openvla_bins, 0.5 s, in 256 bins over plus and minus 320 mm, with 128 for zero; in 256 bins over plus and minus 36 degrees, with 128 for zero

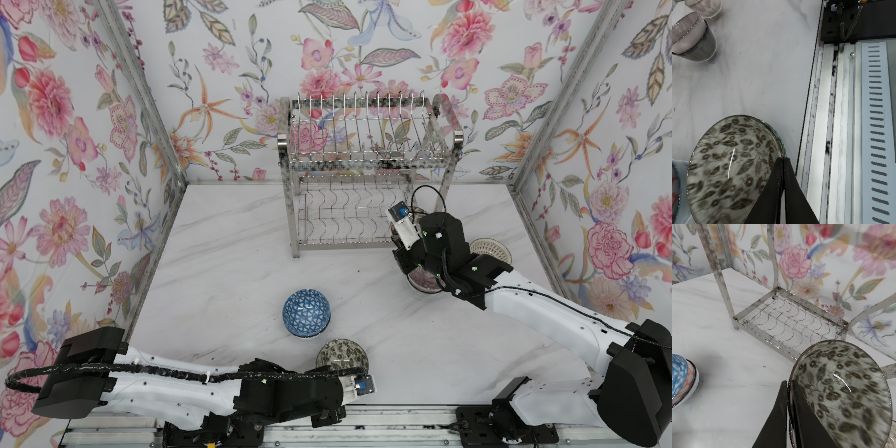R 138 32 826, -39 -27 88, 82 -54 20, 6. L 24 346 747, 62 24 75, 20 87 -44, 5. Camera 870, 0 -65 -76

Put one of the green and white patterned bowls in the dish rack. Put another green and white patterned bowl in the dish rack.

128 128 128 128 128 130 0 128 128 128 128 128 128 0
